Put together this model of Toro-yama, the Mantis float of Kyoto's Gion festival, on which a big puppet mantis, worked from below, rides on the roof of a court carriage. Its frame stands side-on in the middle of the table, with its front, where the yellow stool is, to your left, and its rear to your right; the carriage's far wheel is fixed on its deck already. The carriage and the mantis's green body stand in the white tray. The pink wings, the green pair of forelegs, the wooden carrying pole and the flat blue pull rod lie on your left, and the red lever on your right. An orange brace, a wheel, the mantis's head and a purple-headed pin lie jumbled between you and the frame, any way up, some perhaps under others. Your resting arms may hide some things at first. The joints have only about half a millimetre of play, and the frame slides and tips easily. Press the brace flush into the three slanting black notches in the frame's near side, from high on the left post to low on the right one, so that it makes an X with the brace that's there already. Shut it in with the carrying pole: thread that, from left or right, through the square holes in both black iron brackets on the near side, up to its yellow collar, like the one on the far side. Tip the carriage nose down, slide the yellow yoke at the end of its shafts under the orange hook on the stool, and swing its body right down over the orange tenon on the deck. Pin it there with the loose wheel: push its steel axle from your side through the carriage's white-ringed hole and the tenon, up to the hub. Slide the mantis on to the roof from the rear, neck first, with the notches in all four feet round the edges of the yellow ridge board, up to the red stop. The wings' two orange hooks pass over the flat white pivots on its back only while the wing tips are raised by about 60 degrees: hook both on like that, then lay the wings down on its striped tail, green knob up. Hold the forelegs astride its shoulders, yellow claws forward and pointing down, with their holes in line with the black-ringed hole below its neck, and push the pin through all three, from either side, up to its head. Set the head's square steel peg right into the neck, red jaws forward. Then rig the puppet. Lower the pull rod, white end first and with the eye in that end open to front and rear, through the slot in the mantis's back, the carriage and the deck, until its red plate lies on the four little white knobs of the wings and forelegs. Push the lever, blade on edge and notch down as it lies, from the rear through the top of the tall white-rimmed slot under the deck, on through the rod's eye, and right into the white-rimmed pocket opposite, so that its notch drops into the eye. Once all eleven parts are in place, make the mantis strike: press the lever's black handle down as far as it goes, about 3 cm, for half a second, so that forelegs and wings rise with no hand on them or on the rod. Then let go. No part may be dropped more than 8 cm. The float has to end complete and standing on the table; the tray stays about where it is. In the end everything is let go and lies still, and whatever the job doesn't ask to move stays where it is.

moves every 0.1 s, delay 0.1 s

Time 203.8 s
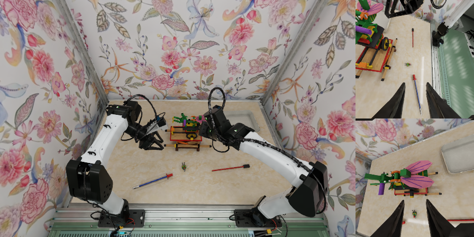C550 R535664373478570568594533497040 L487660345574566485507471405039

R543518481488494487500 L502509482486491513500
R543518480488494487500 L501509483488491514500
R544518479488494487500 L500510484489490515500
R543517479489494487500 L499510484490490515500
R544517479488494487500 L498509485491489516500
